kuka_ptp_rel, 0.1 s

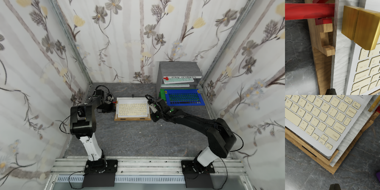R joints 41 95 62 -20 2 2, 325 -27 113, 46 37 -80, 62 -78 0, 0. L joints 7 109 72 -39 28 5, 388 279 52, 23 -43 -88, -9 -90 42, 0. Camera -107 61 878, 63 -1 -78, 0 -100 2

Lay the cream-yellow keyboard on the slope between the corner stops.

R: PTP_REL {A1 -0.06, A2 -0.99, A3 -0.62, A4 -0.42, A5 -0.13, A6 0.01}
R: GRIP(0.1)
L: PTP_REL {A1 -0.23, A2 0.10, A3 0.14, A4 -0.10, A5 -0.10, A6 0.28}
